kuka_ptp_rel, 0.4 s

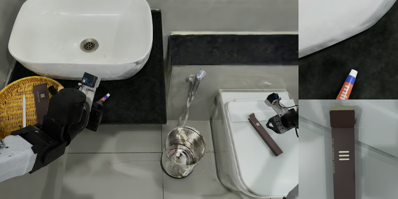R joints -35 154 86 -12 -16 -60, 392 -525 -200, 28 13 -95, 44 -90 1, 42. L joints -32 78 31 10 -14 -2, 330 150 95, 78 -20 -59, -34 -93 -13, 35. Camera 0 -2 701, 49 -1 -87, 0 -100 1

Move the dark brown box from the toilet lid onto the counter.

R: PTP_REL {A1 0.13, A2 0.03, A3 0.13, A4 -0.44, A5 0.29, A6 -0.02}
R: GRIP(40.9)
L: PTP_REL {A1 0.03, A2 0.07, A3 0.03, A4 0.16, A5 -0.01, A6 -0.18}
L: GRIP(34.9)
